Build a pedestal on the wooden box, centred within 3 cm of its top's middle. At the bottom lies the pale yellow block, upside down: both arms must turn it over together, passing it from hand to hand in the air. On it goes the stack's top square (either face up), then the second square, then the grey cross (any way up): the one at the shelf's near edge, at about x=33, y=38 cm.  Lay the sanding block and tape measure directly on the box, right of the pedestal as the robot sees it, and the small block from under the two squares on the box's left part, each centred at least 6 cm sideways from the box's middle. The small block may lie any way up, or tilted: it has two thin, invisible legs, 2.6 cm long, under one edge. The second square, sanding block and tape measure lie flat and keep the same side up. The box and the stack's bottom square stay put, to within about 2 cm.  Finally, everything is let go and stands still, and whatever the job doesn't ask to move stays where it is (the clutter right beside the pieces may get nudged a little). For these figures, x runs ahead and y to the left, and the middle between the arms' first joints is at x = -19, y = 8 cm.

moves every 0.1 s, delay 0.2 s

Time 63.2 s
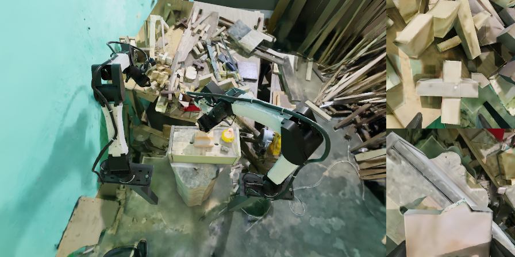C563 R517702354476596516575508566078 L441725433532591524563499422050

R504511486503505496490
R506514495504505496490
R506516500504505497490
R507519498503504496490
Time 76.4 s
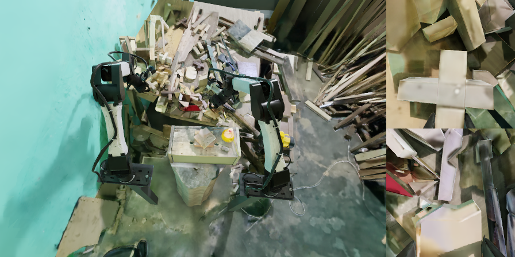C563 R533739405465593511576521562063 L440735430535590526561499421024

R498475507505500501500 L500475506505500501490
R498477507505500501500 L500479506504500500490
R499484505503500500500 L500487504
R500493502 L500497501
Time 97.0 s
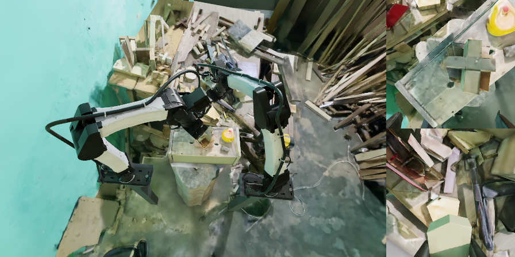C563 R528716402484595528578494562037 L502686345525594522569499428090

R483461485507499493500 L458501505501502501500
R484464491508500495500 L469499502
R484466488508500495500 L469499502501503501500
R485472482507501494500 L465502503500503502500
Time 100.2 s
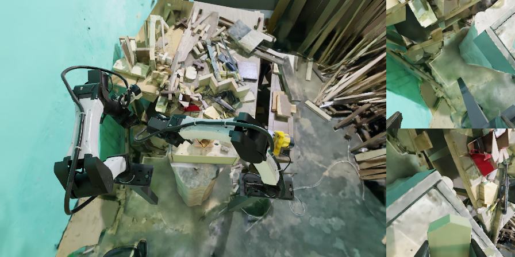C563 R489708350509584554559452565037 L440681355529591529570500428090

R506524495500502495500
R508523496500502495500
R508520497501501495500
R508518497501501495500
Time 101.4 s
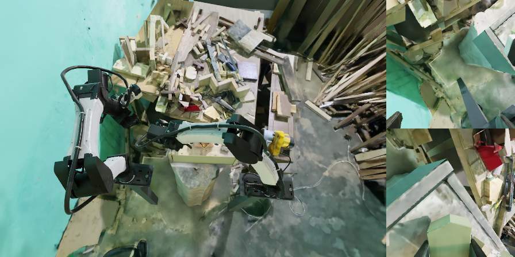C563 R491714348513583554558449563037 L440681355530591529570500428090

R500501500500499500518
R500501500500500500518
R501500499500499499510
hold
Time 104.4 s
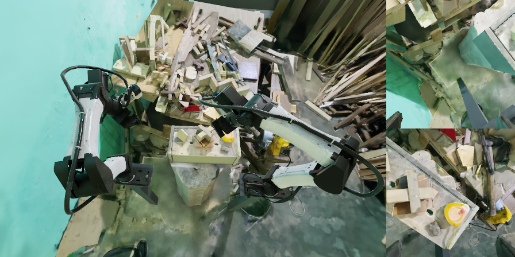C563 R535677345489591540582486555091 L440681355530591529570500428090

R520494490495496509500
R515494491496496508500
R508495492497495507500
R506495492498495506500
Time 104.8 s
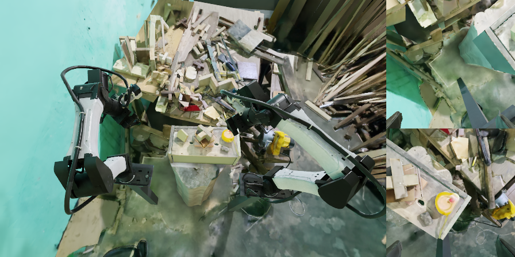C563 R546675345484591537584493553091 L440681355529591529570500428090

R505495493498496506500
R506495493499497505500
R505495493499497505500
R505495493499497505500
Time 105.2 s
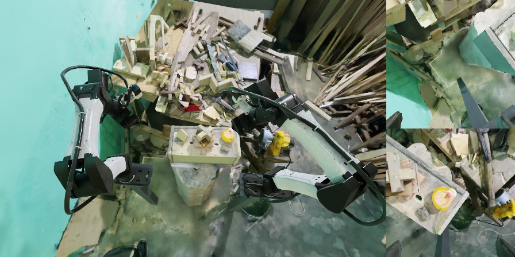C563 R550675345482592535584496554091 L440681355529591529570500428090

R505495494499497505500
R504495494499497505500
R501496494500497505500
R498496494500497504500
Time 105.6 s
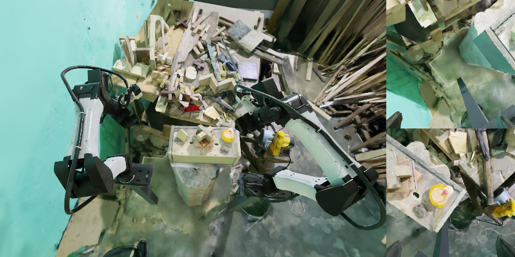C563 R553674344481592534584497554091 L440681355529591529570500428090

R497496494500498504500
R496495495500498504500
R496496495500498505500
R497495495500499504500
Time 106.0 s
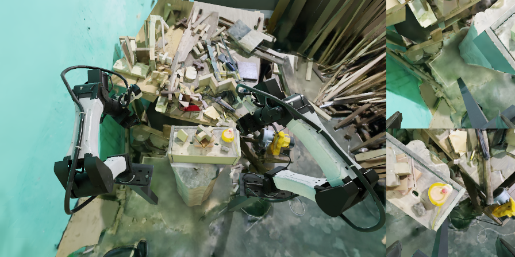C563 R554674344481592534583497555091 L440681355529591529570500428090

R497496495500499504500
R498498497
hold
hold
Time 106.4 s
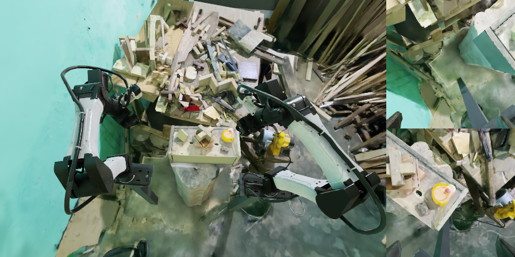C563 R553673343478591534583499556091 L440681355529591529570500428090

hold
hold
hold
hold
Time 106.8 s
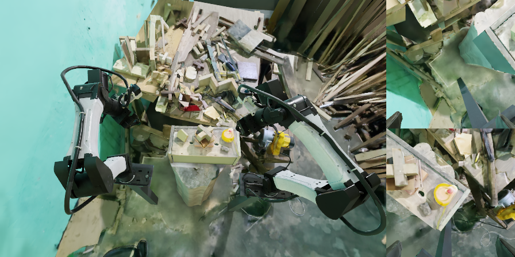C563 R553673343476591534583501556091 L440681355529591529570500428090

hold
hold
hold
hold
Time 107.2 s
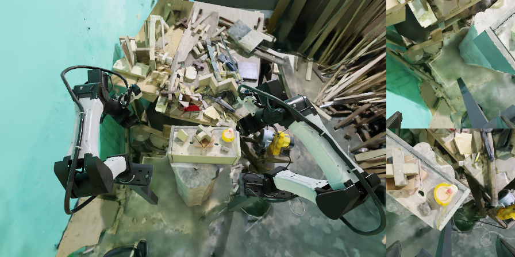C563 R553673343476591534583501556091 L440681355529591529570500428090

hold
hold
hold
hold
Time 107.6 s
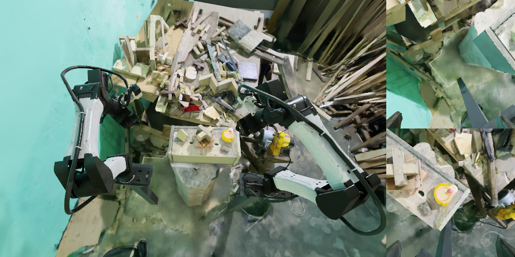C563 R553673343476591534583501556091 L440681355529591529570500428090

hold
hold
hold
hold
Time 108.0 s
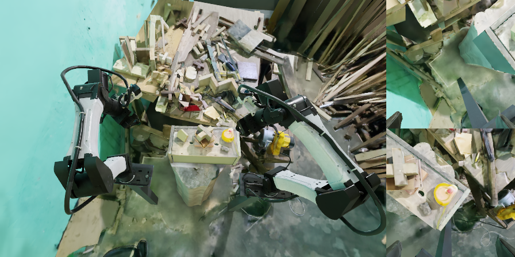C563 R553673342476591534583501556091 L440681355529591529570500428090

done
